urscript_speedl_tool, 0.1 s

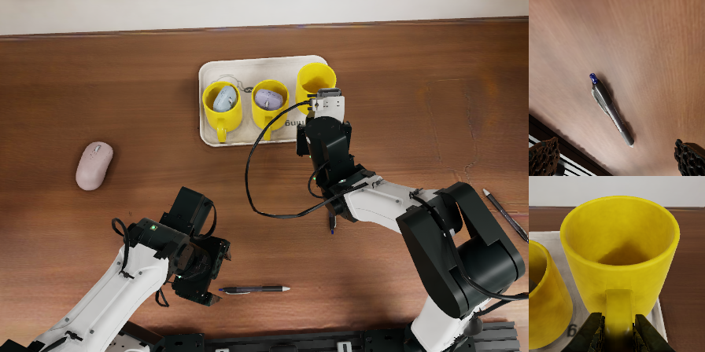R 105 795 432, -5 44 90, 100 0 5, 14. L -88 839 112, 37 93 -9, 30 -2 95, 67. Camera 907, 0 94 35, 100 1 0

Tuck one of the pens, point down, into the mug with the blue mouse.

speedl(in_tool([-0.002, -0.007, 0.007, 0.00, 0.00, 0.00]), a=5) # right
rq_move(255) # right
speedl(in_tool([-0.005, 0.007, -0.005, 0.00, 0.00, 0.00]), a=5) # left
rq_move(56) # left
